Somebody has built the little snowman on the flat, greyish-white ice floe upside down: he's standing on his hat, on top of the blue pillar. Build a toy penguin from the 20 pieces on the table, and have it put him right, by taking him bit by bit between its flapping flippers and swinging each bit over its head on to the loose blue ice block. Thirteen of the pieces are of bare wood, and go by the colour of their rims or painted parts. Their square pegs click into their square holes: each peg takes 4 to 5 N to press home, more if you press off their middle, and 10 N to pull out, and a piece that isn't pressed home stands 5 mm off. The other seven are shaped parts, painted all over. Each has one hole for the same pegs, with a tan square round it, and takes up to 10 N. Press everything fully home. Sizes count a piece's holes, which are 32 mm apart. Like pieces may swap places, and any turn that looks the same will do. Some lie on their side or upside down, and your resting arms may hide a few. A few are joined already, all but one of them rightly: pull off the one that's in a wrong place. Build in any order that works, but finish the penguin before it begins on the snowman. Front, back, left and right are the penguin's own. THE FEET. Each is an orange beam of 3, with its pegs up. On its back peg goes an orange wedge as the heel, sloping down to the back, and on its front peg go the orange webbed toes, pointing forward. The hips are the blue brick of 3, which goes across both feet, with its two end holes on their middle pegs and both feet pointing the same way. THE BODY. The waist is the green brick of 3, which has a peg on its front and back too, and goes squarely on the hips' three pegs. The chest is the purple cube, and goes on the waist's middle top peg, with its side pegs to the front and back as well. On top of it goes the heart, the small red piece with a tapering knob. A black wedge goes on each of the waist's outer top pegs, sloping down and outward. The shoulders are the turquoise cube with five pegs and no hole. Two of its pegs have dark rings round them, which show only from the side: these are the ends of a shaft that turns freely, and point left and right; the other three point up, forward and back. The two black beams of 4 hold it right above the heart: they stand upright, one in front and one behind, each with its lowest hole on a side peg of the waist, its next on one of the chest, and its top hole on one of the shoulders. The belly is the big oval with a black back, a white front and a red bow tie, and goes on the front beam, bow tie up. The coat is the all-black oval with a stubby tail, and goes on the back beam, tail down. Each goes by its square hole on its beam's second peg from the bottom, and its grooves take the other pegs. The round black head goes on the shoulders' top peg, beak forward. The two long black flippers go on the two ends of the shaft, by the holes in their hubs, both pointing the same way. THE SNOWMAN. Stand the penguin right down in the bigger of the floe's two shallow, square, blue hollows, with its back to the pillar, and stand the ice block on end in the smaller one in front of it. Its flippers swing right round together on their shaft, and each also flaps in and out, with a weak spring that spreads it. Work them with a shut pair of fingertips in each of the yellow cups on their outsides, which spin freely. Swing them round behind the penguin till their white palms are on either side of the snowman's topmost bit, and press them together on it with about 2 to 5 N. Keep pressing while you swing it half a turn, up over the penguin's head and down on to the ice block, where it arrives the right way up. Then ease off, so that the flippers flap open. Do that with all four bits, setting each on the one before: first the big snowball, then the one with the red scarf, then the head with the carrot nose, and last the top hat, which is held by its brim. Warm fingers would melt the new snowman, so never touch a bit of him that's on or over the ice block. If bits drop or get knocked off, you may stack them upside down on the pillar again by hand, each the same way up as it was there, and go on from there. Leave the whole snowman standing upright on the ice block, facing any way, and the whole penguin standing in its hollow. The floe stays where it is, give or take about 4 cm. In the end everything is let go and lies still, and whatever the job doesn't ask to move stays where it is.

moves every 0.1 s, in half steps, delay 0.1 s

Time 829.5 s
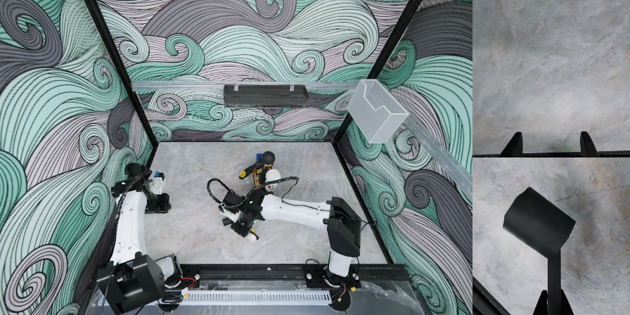C548 R502699328484598509555501584008 L426677338503597523600496504050

R447498503 L487488498504496507500
R456498504501500502494 L487488498504496507500
R450498506 L487488498504496507500
R463506503 L487488498504496507500
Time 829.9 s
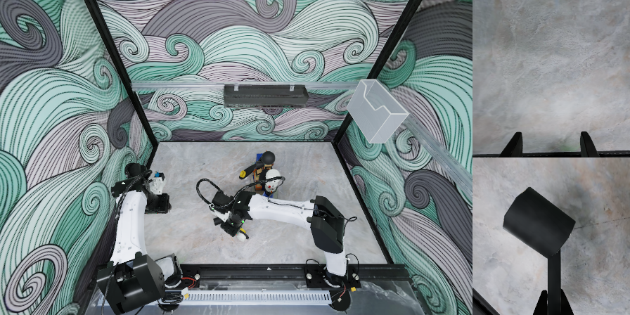C548 R495701329484598509555502583008 L426677338503597523600496504050

R479510500 L489490499504496507500
R483508499 L492490499504496507500
R482508500 L493492501
R484506500 L496494501
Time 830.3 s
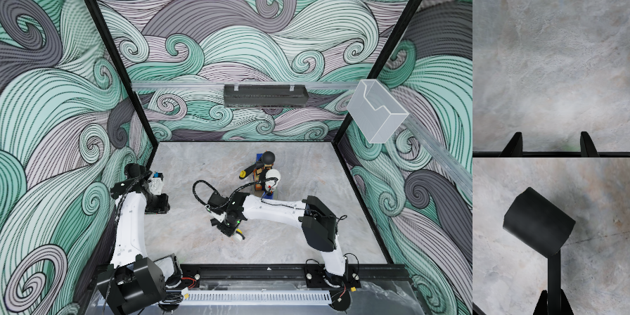C548 R491704330485598508555502583008 L425676338501597523600498505050

R489506499 L497496503
R490508498 L498496504
R493512498 L498496504
R493512498 L498496504
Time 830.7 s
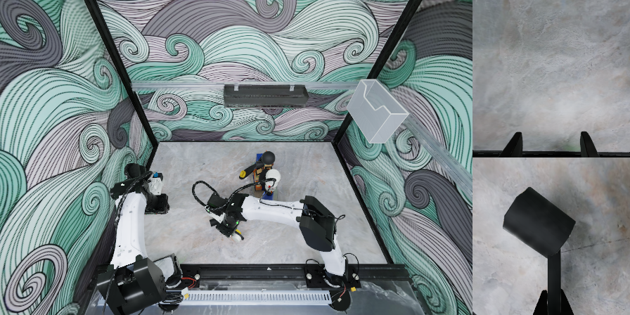C548 R490706330484598509555502583008 L425676337500597523600499505050

R493508498 L498496504
R493502498 L498496504
R493498498 L498496504
R495496497 L498496504
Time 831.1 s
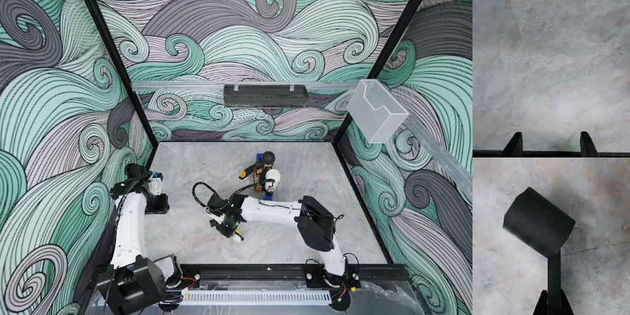C548 R490708330484598509555502583008 L425676337500597523600499506050

R496496495 L500496503
R497496497 L500496503
R497496497 L500496503
R497496500 L498496504
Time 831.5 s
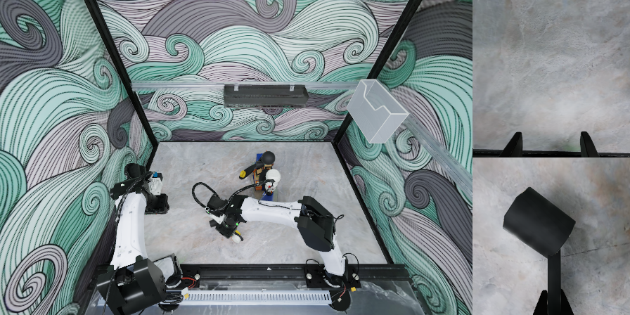C548 R489708330483598509555502583008 L425676337499597523600499506050

R497496500 L498498504
R497496500 L498498504
R497496500 L501498504
R497496500 L501498504
R499496498 L500498503
R499496498 L498498504
R499496498 L498498504
L498498504
L498498504
R500504500498500501494 L501498504
R500512500 L501498504
R500518500496500501494 L500498503
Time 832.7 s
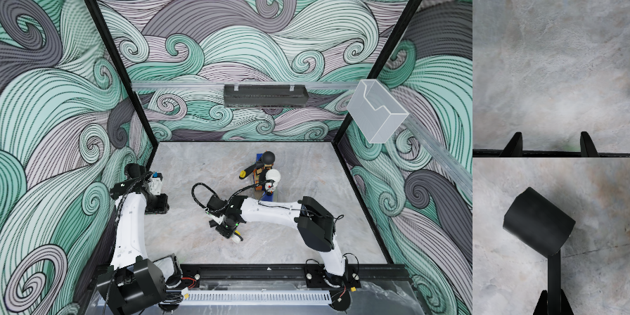C548 R489708330483598509555502584008 L425676337499597524600499507050

R499520498 L498498504
R497520500494500500494 L498498504
R499516498 L498498504
R500516500 L500498503
